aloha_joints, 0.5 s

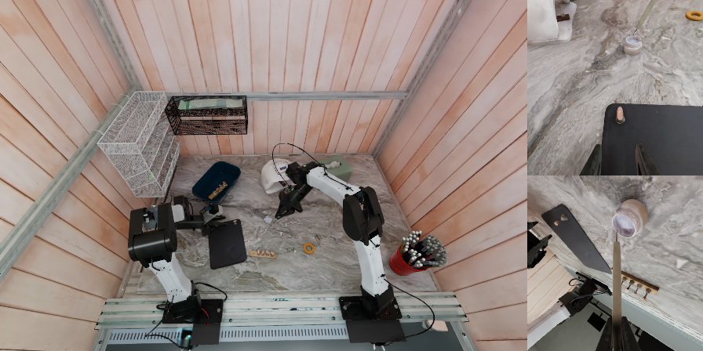R joints 28 127 107 -74 -46 34, 310 -1 108, -39 61 -69, -27 -79 -55, 7. L joints 14 106 50 -29 62 87, 321 230 48, 25 -85 -47, -97 -26 -4, 29. Camera -113 62 871, 64 -1 -77, -2 -100 0
[0.241, 1.858, 0.879, -0.506, 1.088, 1.526, 0.32, 0.486, 2.219, 1.860, -1.288, -0.808, 0.597, 0.08]

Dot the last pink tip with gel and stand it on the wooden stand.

[0.249, 1.873, 0.886, -0.542, 1.103, 1.529, 0.32, 0.486, 2.219, 1.859, -1.288, -0.808, 0.598, 0.00]
